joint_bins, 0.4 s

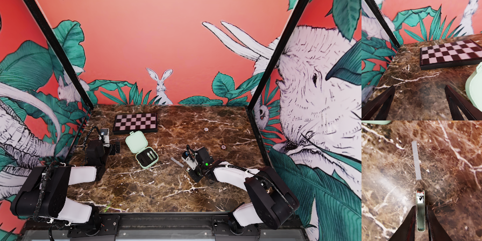R joints 33 83 32 -12 -6 -13, 243 -128 26, 32 33 -89, 73 -69 0, 20. L joints -5 86 21 43 -10 9, 384 324 107, 91 15 -38, 8 -98 -19, 91. Camera -105 -49 869, 64 -2 -77, -1 -100 2

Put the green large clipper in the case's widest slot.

128 128 128 129 127 128 7 128 128 128 128 128 128 255
